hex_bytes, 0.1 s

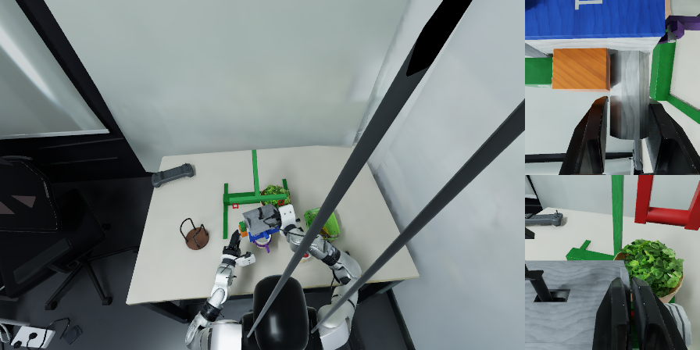R 45 791 452, -37 30 88, 92 2 38, 5. L -103 864 394, 19 8 98, 3 100 -9, 24. Camera 1023, -1 78 62, 100 1 0

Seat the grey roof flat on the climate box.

7E97DF8148117E67EEFFF8018077FF800800800FFF
